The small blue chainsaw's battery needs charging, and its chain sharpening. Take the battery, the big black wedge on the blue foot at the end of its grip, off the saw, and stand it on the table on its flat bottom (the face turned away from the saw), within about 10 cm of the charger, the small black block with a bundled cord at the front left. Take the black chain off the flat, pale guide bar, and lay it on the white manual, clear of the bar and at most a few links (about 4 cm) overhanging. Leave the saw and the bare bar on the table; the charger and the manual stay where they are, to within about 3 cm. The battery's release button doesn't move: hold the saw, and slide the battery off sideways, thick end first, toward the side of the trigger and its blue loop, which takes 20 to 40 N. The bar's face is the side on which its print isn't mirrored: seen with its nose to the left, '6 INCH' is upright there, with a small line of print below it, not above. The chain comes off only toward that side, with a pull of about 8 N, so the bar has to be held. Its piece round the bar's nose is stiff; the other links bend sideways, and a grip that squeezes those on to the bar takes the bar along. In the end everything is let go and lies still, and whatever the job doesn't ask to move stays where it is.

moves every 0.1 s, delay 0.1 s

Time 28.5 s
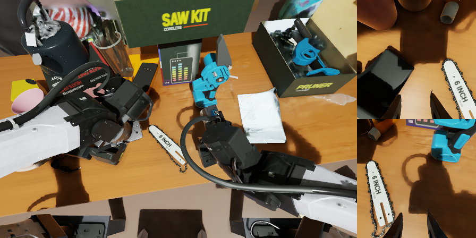C561 R519616298476570567594499535030 L462618304487593534593500537031

R468515458501513500493 L547520510481473485483
R467514459502512502495 L542526508483478487490
R473513471503511503500 L534528503485483489492
R481514483503510503500 L529527502487486490500
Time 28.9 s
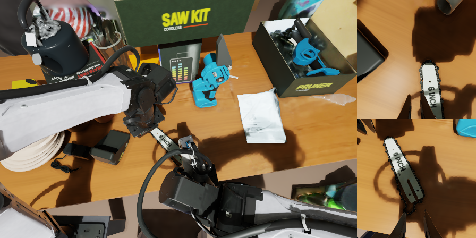C561 R506624281482574565595497531022 L475625309490599514580500560008

R492512496504509502500 L522521500490489492493
R497509502504506501500 L518516500492491493500
R499502504505504501500 L513507500494494494500
R500498504505502500500 L509502500496496495500
